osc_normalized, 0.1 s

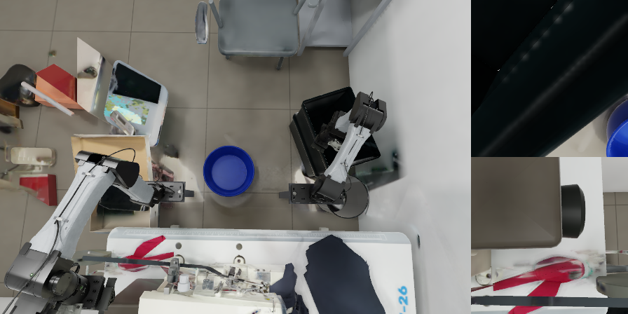R 272 -361 1032, 48 -2 -88, -2 -100 2, 92. L -283 425 443, -4 -5 -100, 88 -48 -1, 91. Camera 18 -6 1705, -16 0 -99, -2 100 0

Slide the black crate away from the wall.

[0.000, 0.000, 0.000, 0.000, 0.000, 0.000, -1.00, -0.013, 0.015, -0.036, 0.016, -0.012, 0.010, -1.00]
